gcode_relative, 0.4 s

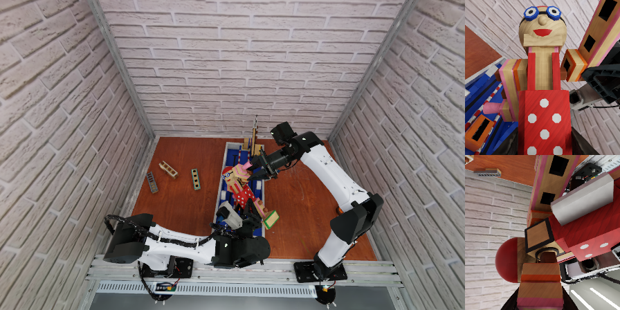R 248 -3 328, -28 86 -43, -93 -36 -11, 31. L 171 5 260, 100 -6 -4, -1 -67 74, 46. Camera -118 50 890, 63 1 -78, 2 -100 1

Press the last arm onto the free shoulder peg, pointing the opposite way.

T1 G91 G1 X0.0 Y0.0 Z0.0 A0.0 B0.0 C0.0 S0.0
T2 G91 G1 X0.1 Y-0.3 Z0.0 A0.2 B-0.1 C-0.1 S0.1
